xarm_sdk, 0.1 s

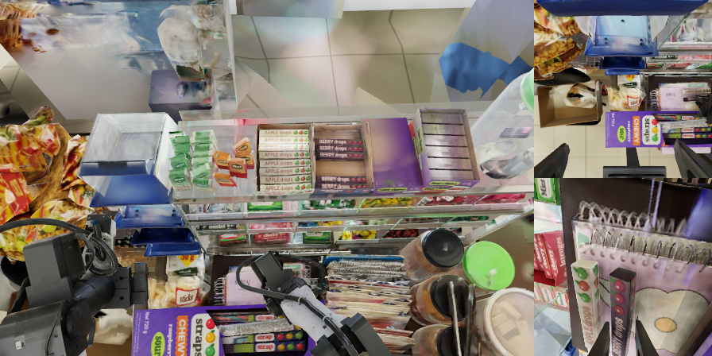R 289 -43 106, 23 3 -97, -97 -12 -23, 20. L 274 255 449, 44 1 -90, 0 -100 -1, 92. Camera 140 -11 1132, 41 -1 -91, -3 -100 -1
right.set_servo_cartesian([289.3, -43.3, 106.4, -166.5, -0.2, -83.0])
right.set_gripper_position(190)
left.set_servo_cartesian([273.7, 254.7, 448.9, -179.4, -26.4, -0.2])
left.set_gripper_position(850)

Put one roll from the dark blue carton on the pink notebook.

right.set_servo_cartesian([289.4, -43.2, 106.4, -166.5, -0.2, -83.0])
right.set_gripper_position(179)
left.set_servo_cartesian([273.8, 254.5, 449.1, -179.5, -26.5, -0.3])
